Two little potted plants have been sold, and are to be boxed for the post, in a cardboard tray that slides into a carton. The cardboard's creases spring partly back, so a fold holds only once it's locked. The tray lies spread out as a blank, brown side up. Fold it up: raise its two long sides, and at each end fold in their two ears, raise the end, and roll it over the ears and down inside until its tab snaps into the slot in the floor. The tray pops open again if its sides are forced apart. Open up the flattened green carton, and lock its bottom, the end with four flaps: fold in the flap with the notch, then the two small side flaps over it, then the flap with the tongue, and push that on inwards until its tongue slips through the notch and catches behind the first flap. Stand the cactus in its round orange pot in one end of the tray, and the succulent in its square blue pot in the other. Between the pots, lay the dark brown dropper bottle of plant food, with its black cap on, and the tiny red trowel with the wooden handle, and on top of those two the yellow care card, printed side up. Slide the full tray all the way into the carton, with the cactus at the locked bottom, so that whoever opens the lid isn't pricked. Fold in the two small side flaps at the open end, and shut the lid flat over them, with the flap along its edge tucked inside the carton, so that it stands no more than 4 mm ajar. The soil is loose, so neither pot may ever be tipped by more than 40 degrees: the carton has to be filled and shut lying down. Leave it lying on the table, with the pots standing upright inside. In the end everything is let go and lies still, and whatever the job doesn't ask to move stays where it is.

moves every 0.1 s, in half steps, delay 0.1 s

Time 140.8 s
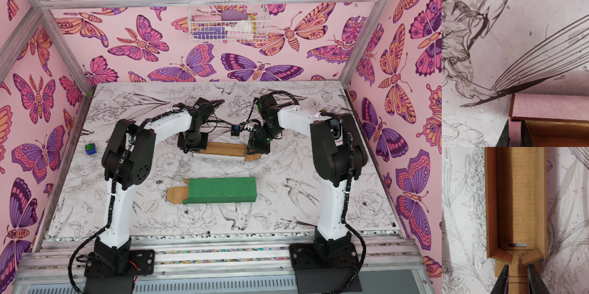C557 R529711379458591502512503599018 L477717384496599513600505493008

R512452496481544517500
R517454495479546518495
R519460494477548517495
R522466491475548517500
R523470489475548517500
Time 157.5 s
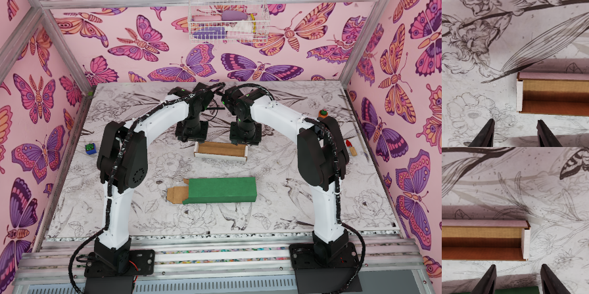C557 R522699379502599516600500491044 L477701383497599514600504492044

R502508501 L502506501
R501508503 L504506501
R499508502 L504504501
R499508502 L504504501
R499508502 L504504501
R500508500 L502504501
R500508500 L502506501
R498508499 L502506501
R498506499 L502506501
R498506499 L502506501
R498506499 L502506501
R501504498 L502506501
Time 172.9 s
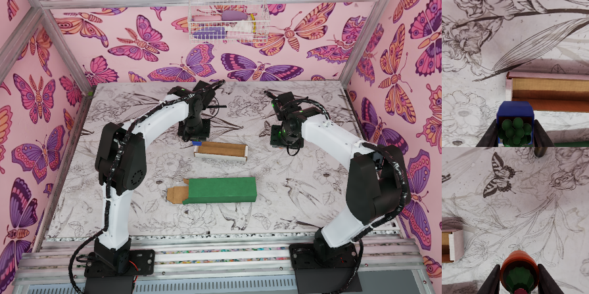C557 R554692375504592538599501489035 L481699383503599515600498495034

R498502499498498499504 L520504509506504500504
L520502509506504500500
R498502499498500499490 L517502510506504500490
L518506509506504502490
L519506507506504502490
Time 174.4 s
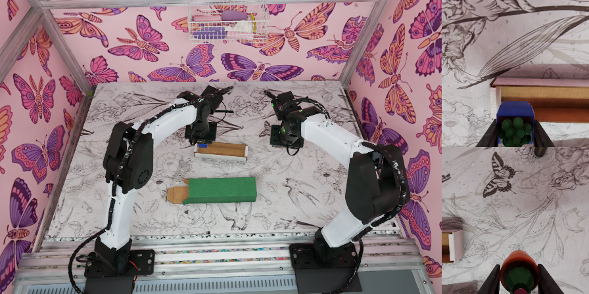C557 R554693376504592538599500489035 L486703384502599517600499493034

R501500498500500500504 L502494501502500501504
L501494503
R501500498500500500490 L502494501501500498490
hold
hold
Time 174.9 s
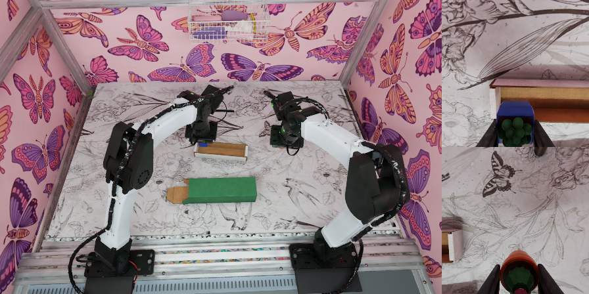C557 R554693375504593538599500489035 L486702384502598518600499492034

R500500500500500500504 L499500497500500500504
L499508497
R500500500500500500490 L501516496500500500490
L501524496
L500530494
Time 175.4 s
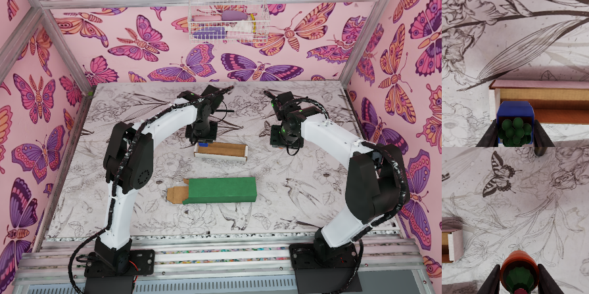C557 R554693375504593538599500489035 L486703385502598518600499492034

R500500500500500500504 L502536494498502499504
L502540494
R500500500500500500490 L502532494498502499490
L501534496
L503532497
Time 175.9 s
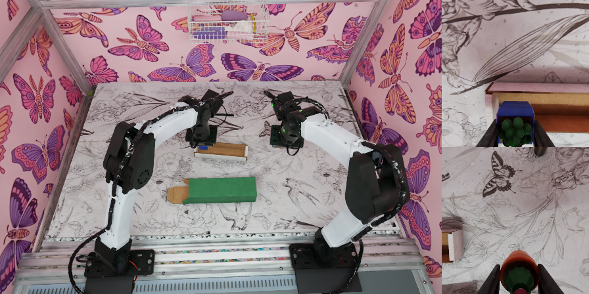C557 R554693375504593538599500489035 L486707384503598518600499492034

R501500498500500500504 L502538494497502501504
L500540494
R500500500500500500490 L499542491495502502490
L499544491495502502490
L499542491495502502490
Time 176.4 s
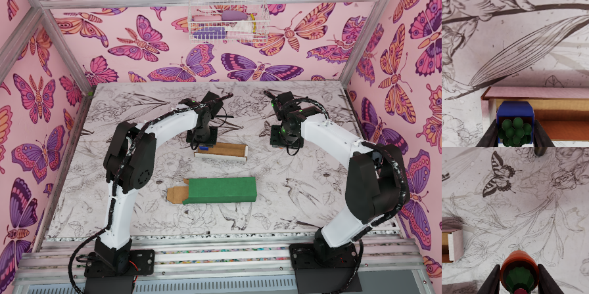C557 R554693375504593538599500489035 L487709385503598519600498492034

R500500500500500500504 L499536491495502502504
L499530491
R500500500500500500490 L499526491495502502490
L497526490495502502490
L498526489495502502490
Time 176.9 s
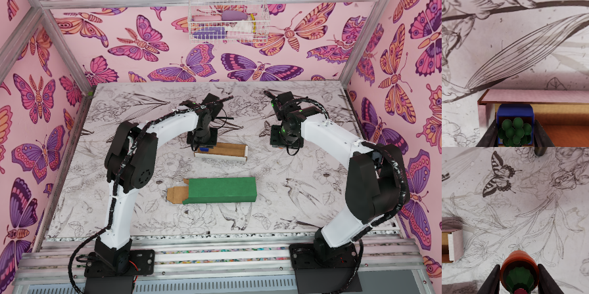C557 R554693375504593538599500489035 L487711385503598520600498492034

R500500500500500500504 L497522490495502502504
L500514494
R500500500500500500490 L503504499498500499490
hold
hold
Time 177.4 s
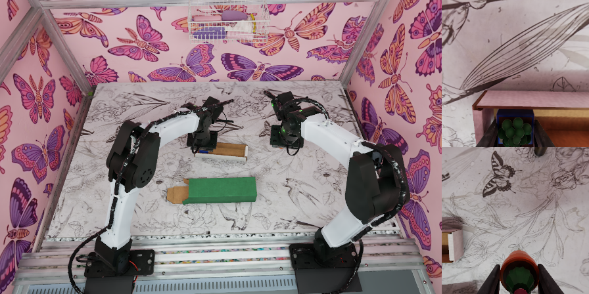C557 R554693375504593538599500489035 L486714384502598518600499492034

R501500498500500500504 L503498499500500500504
hold
R500500500500500500490 L503498499500500500508
L503496499
L502496501500500500514
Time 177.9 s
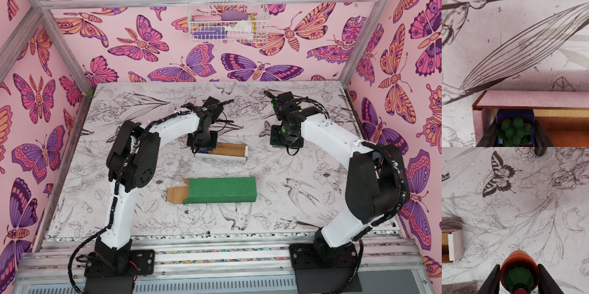C557 R554693375504593538599500489035 L486714384502598518600499492034

R501500498500500500504 L502496501
L500494500
R500500500500500500490 L497494501500498500492
L497482503500498500492
L497470503
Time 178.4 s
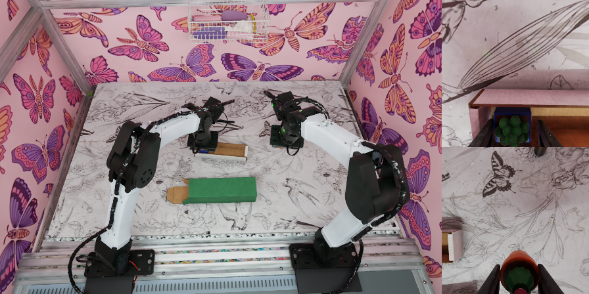C557 R554693375504593538599500489035 L487714383502598517600499491042

R500500500500500500504 L497460503
L496458501
R500500500500500500490 L494436498
L495414496
L495426496
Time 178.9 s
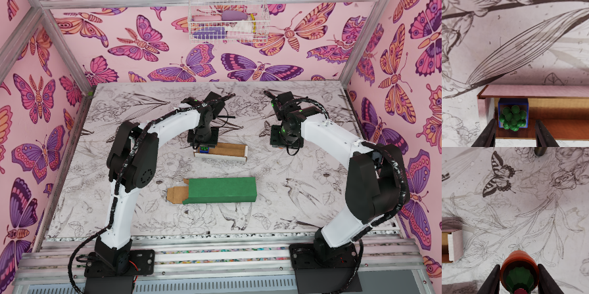C557 R554693375504593538599500489035 L487709384502599517600500491040

R500500500500500500504 L492418493
L488410487
R471500503500500500490 L462422499503500499500
R440502506 L437444511505502498500
R420502510 L415470512
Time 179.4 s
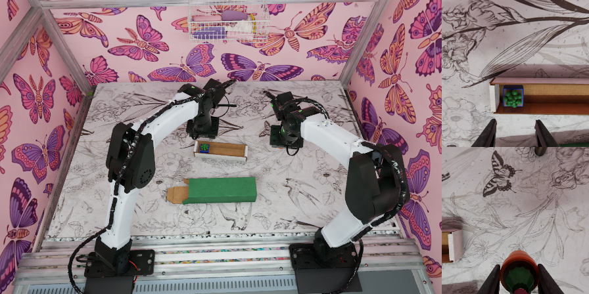C557 R552693375504593538599500489035 L487696385503598518600499491040

R410502515501502503504 L402484520504506499500
R415502512 L404486525509508499500
R421502512500506500490 L417484525512512496500
R419504512500506500490 L423478532515514495500
R419506512501508498490 L421476538517514493500
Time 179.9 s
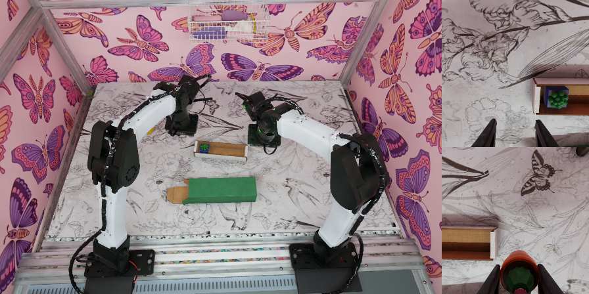C557 R534693377502592538600501492035 L469697388501599516599500490040

R422508510499508497504 L421478536517514495500
R433526508499508497500 L418480532517514495507
R447546506499506497490 L420480533517516495507
R460556505499506497490 L423480530517516495500
R471540509 L422480534518516496515
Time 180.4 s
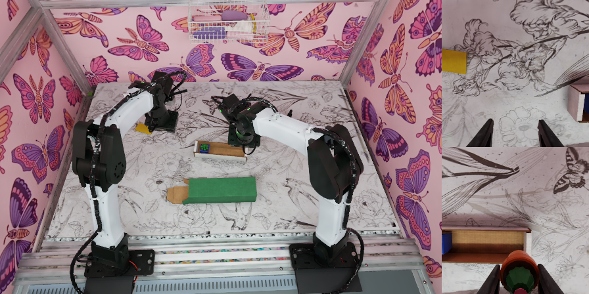C557 R521696378503593537600501491035 L453697393503598519599500485046

R481518512504504501504 L420480533518516496515
R487502512506504502500 L423478532518514496508
R490498511506504502490 L421480531517514495515
R490500511 L425482531516514497514
R490500509 L434486530516514497507
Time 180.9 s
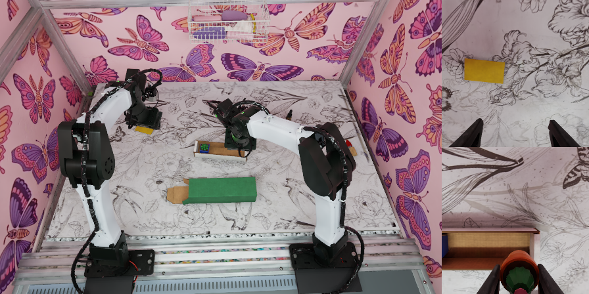C557 R518701378504593536599500490035 L435698399506597524598499480071

R491500507504500501504 L452486527513514498500
R494502504 L470498530513512498515
R497504503501500498490 L483508530511512498515
L485520529510510497508
R500502500500500500504 L486522527508508496500
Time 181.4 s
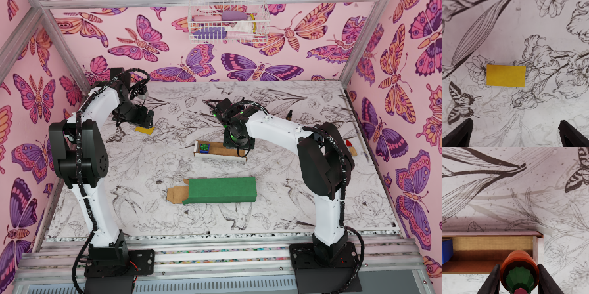C557 R517701380504592538599500489035 L427698402507596528597500474089

L485518524510504497500
R503500497500500500490 L486514522510504497500
R503500497 L488512521510504497500
R503500497 L488518517508502496500
R503500497498500499504 L486522514505502498500
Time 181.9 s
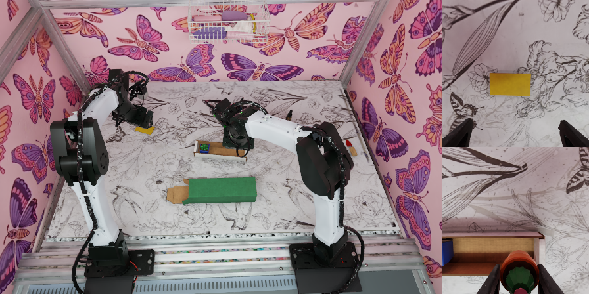C557 R517701380504592538599500489035 L426701405509595531596500471089

R503500497 L490518509
R503500497500500500490 L492514506
R503500497 L494512504
R503500497 L495510502
R501498498500500500504 L493510502
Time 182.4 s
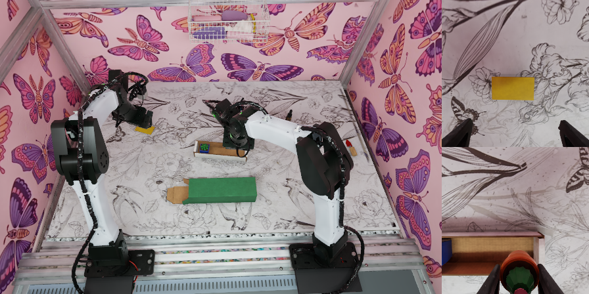C557 R517701380504592538599500489035 L425702407509594532596501471089

R500496500 L493510502
R500496500500500500490 L494510500
R500496500 L497506501
hold
R500496500500500500504
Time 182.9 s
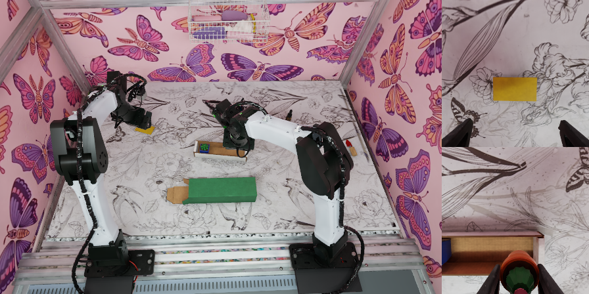C557 R517701380504592538599500489035 L424703407510594532596500471089

hold
R500496500500500500490
hold
R498504499 L501518509
R496512499500500500504 L502534518
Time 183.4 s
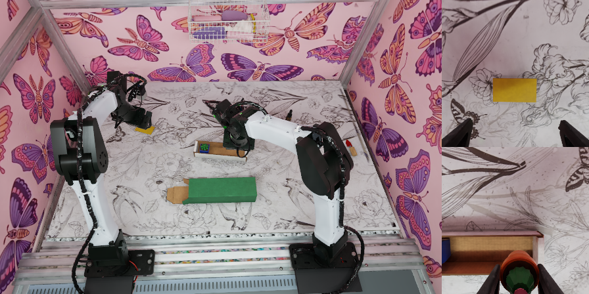C557 R517702379505593538599500489035 L424703407510594533596500471089

R494520500 L503548527
R494526500502500501490 L505548534
R494528498 L504524531
R496534499 L500510530508498501500
R495538502500500500504 L499502525510498501500
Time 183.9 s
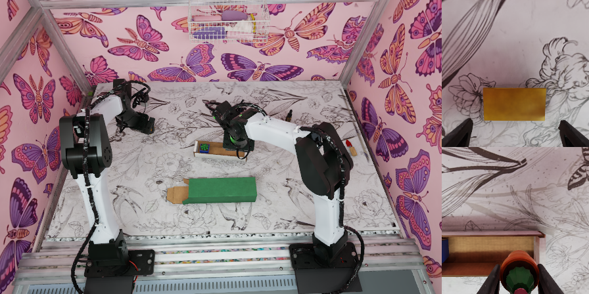C557 R517703379504592538599500489035 L424715409510595528596498471089

R495534502 L498498523508498501500
R495538502500500500490 L499510515
R497542501 L499516508
R498546499 L500518506
R498544499497500497504 L501514504
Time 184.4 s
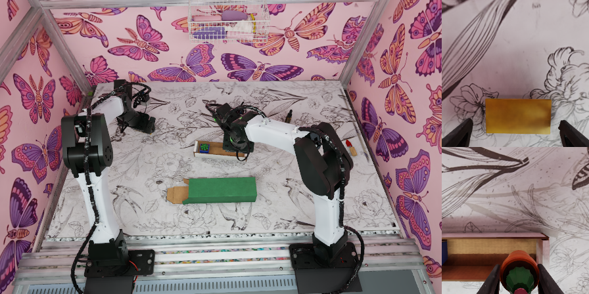C557 R517705379503592539599501489035 L424717412510594532596500471089

R498546499 L501510503
R498546499497500497490 L501504503
R499548497
R499546497
R499542497497500497504
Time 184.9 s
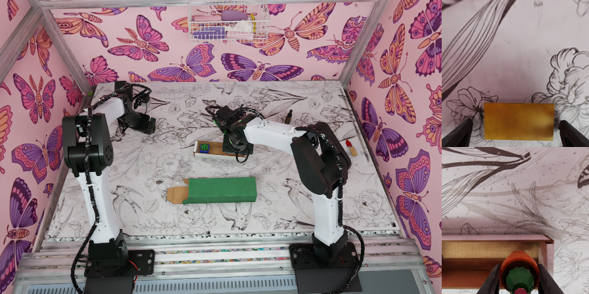C557 R516708379503592539599501489035 L424718412510594532596500471089

R498536499
R499532497497500497490
R501532498
R501530496
R501530496497500497504
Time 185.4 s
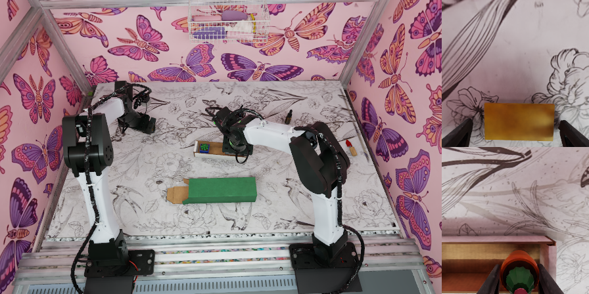C557 R516709380503592539599501489035 L424718412510594532596500471089

R501528496
R501516498498500499490
R498506499
hold
R500498500500500500504
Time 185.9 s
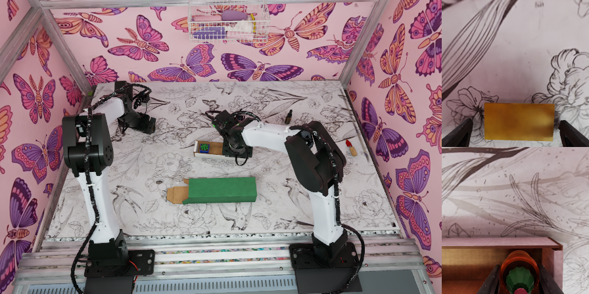C557 R516713379504593538599500489035 L424718412510594532596499472089

hold
R500496500500500500490
R500496500500500500508 L500502500
R500496500 L503504499
R500494500500500500514 L503504499
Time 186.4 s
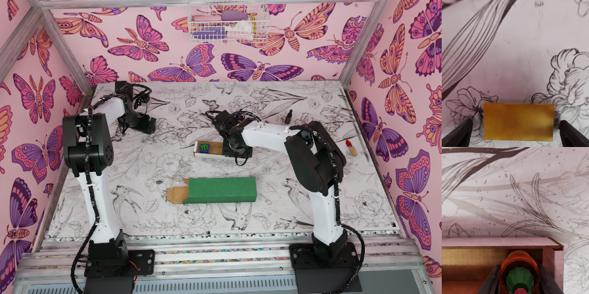C557 R516713379504592538599500489036 L424718412510594532596500471089

R500494500 L504504499
R500494500 L505504498
R500494500500500500493 L503504497
R500480500500500500493 L502504494
R500468500500500500495 L502504494
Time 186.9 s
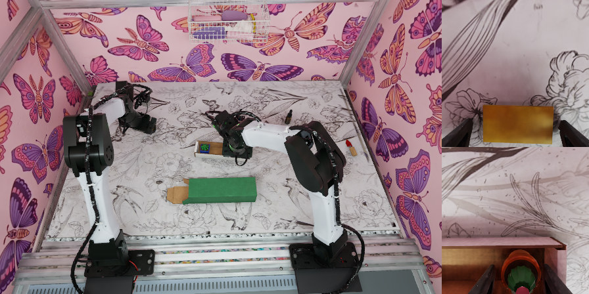C557 R516713379504593538599500489046 L424719413510594533596500472089

R499456502 L502504494498500499475
R497448503 L502504494498500499475
R499424502 L499504496500500500487
R499402502 L496504494497500501494
R499416502 L496504494497500501494
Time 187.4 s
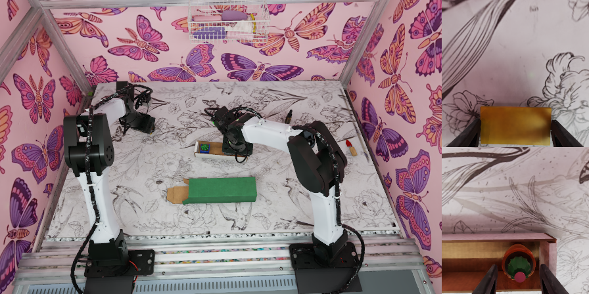C557 R517708379506593536599498489041 L425719413511594533596499471071

R501414498 L496504494497500501494
R505416493 L496504494497500501504
R505434493 L496502494
R534452493 L496502494
R568476488498498499500 L497502497
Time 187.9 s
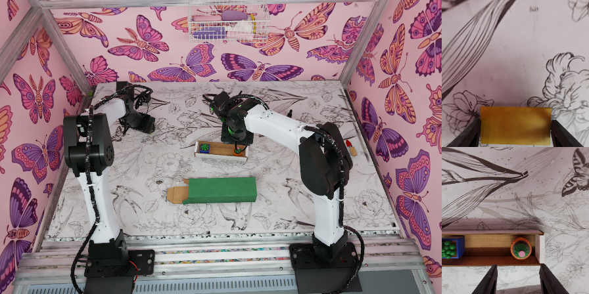C557 R516694380504592538599500489041 L425719413511594533596499471071

R591488488 L497502497
R573492496 L497502497
R566492500498492506500 L497502497
R561494501497488508500 L497502497
R573498496495486507500
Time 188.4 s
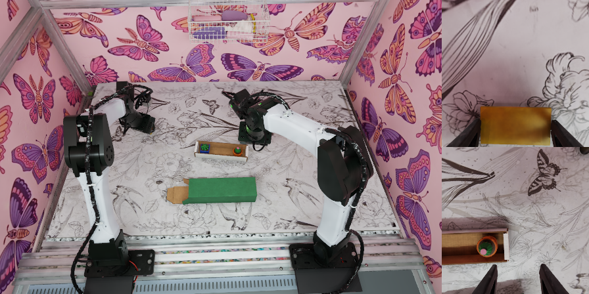C557 R531693378507593535599497487041 L425719413511594534596499471071

R557492501498488506500
R555492501498486506500
R558494499497484508500
R572498494494484506500
R558496497498488506500
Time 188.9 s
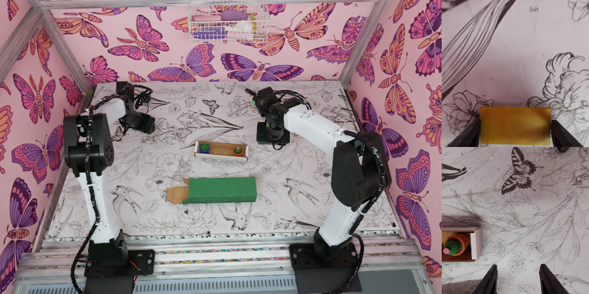C557 R546693377506595531599497490041 L425719413511594534596499471071

R554496496498486506500
R556498492496484505500
R570498493495484507500
R558496497498488506500
R558498493496486505500
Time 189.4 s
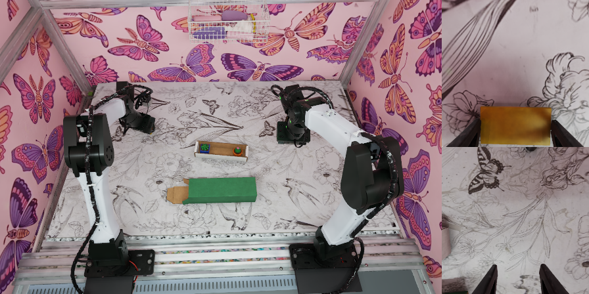C557 R559693377505596528600497492041 L425719413511594534596499471071

R558498491495484507500
R572500488494482506500
R558498487494486504500
R553498487494484504500
R553500487494482506500
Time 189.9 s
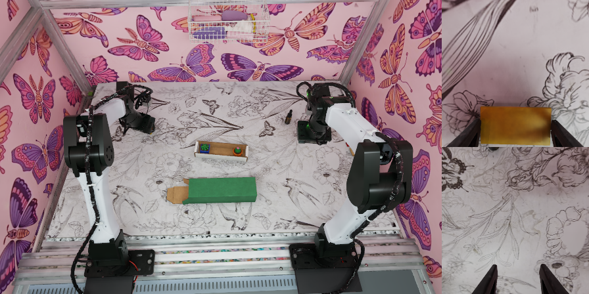C557 R576693377505597525600497494041 L425719413511594534596499471071

R570498489494482506500
R558498493496486505500
R554496496496484505500
R555500501495482507500
R568502499495482509500
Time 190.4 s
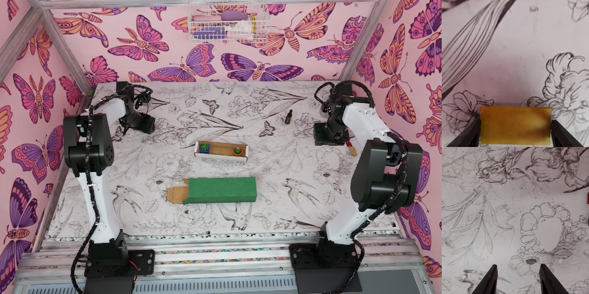C557 R590693374504598521600496499041 L425719413511594534596499471071

R556504499495488507500
R552506497494486506500
R556504499493484508500
R570504500493484508500
R559506496495488507500
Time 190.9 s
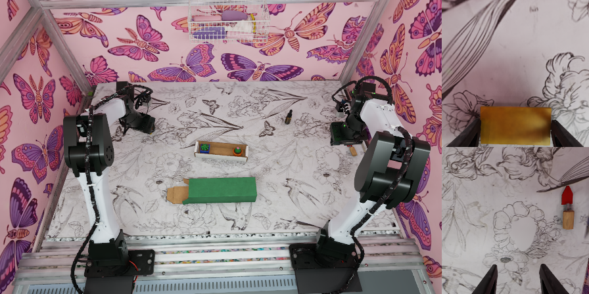C557 R605693374503598517600497502041 L425719413511594534596499471071

R553506494495484507500
R553506495495484509500
R561504501495484509500
R556508497495488509500
R536520500495488509505
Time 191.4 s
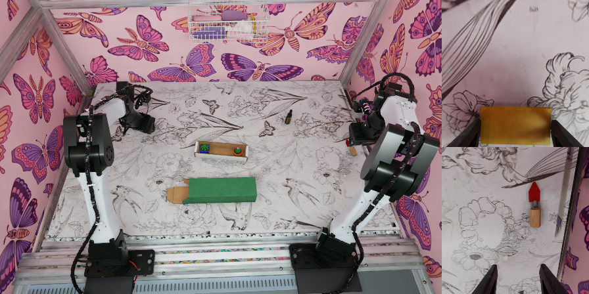C557 R620693373503599513600496505041 L425719413511594534596499471071

R517528506497488509505
R511532510497488509500
R509528512499490508500
R510522514501492509500
R510518512502494507500
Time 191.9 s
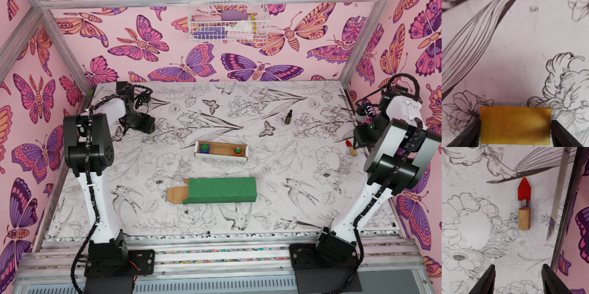C557 R624698374501600509600498509046 L425719413511594534596499471071

R512516513502494507500
R509518512502494507500
R510518512502496507500
R507516509502496505500
R506510508504496506500
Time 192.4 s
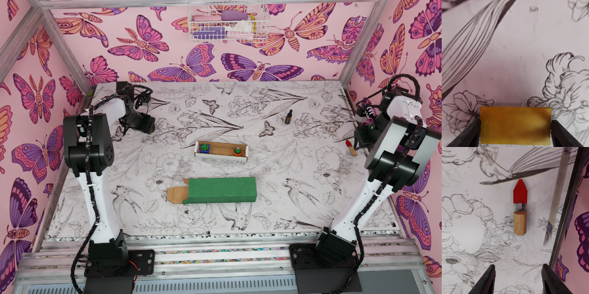C557 R626700375501600507599499511046 L425719413511594534596499471071

R504508508504496506500
R502506505504498506500
R502506507504498506500
R500506506504498506500
R500506506502498505500
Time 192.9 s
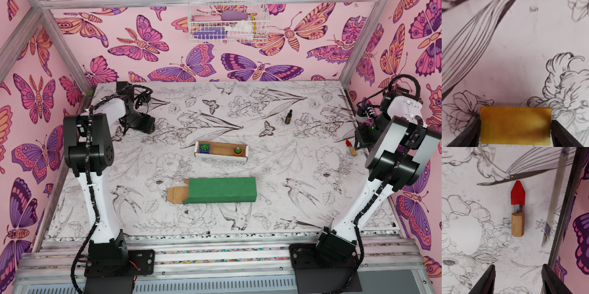C557 R627701375500600508599499511046 L425719413511594534596499471071

R498506506
R497502503
hold
hold
hold
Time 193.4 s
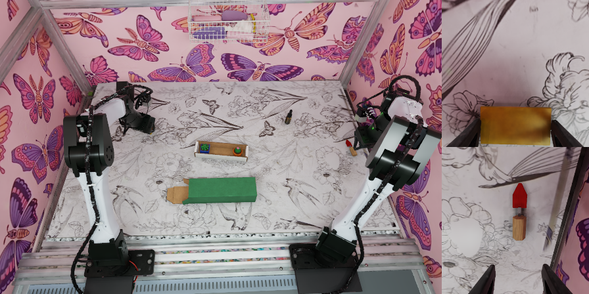C557 R627702376498600509599501512046 L425719413511594534596499471071

hold
R501514509
R501530520500502500500
R501544528500504500500
R498550529
R498536525
R495528520
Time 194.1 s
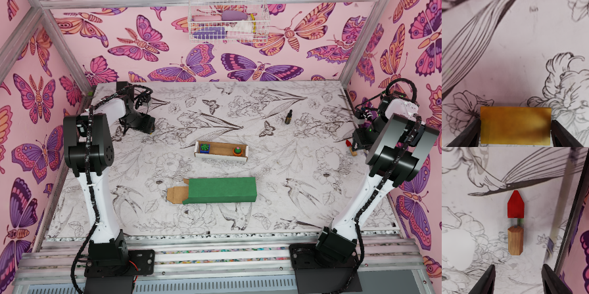C557 R628708378498600508599501511046 L425719413511594534596499471071

R495526513
R495528509
R492526504
R489530496
R487532495495504502500
